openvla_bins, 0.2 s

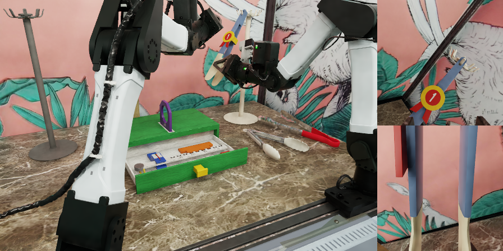R 108 -200 945, -65 -30 70, 61 36 71, 39. L 70 -310 848, 43 -46 77, 67 -40 -62, 54. Camera 410, 0 -92 -38

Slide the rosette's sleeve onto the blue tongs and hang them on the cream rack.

134 130 134 134 131 122 0 128 128 128 128 128 128 144
